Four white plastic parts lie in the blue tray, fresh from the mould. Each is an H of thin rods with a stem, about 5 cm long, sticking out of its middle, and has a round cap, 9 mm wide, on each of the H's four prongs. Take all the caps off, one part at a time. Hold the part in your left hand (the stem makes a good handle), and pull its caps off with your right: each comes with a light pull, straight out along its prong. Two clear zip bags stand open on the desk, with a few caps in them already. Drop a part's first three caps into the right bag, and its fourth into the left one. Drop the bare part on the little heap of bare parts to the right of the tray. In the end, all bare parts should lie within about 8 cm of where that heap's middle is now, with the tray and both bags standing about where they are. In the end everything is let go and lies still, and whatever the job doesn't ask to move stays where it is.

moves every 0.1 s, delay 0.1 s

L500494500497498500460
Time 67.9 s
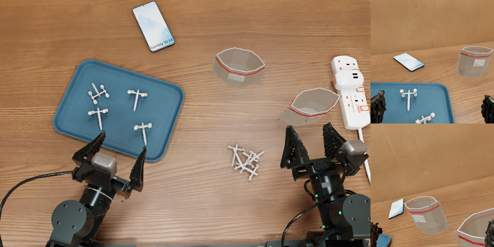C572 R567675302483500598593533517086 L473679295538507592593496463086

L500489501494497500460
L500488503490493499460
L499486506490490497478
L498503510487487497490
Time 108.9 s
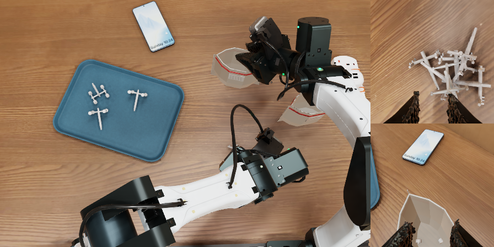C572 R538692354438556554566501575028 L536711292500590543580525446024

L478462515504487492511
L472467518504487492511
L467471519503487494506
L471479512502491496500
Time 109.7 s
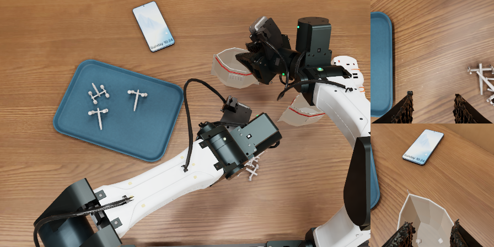C572 R538692354438556554566501575028 L520696304498588547593519468035

L468492508500491498500
L464496509500490498500
L457496512500487497500
L467496507500490497500
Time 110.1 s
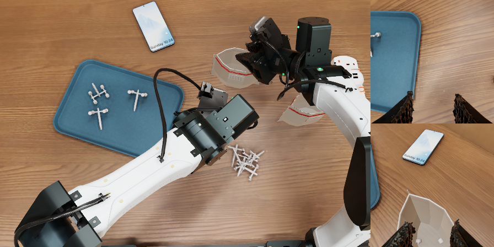C572 R538692354438556554566501575028 L507693310493588547597518482035

L470499507500490496500
L467503508500489496500
L461505511500487496500
L472503508500490496500
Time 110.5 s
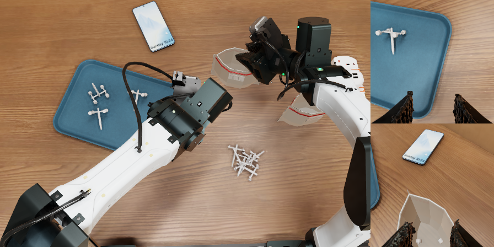C572 R538692354438556554566501575028 L496693316488588546599516496035

L473505507501491495500
L471508509501490495500
L464511511501487495500
L473508507500491496500
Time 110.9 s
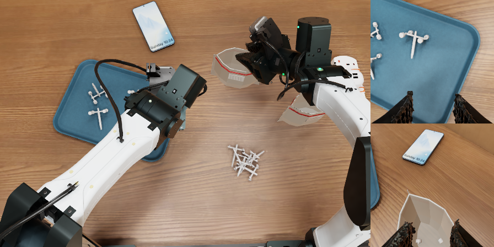C572 R538692354438556554566501575028 L485695321484588545599512510035

L475512506500491496500
L474516508501490496500
L467521510500488496500
L475520505499491497500
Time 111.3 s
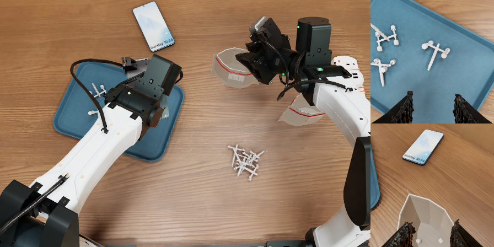C572 R538692354438556554566501575028 L475697326481587546597508524035

L477525504498492497500
L476529505498491497500
L470533507498489497500
L477528503497491497500
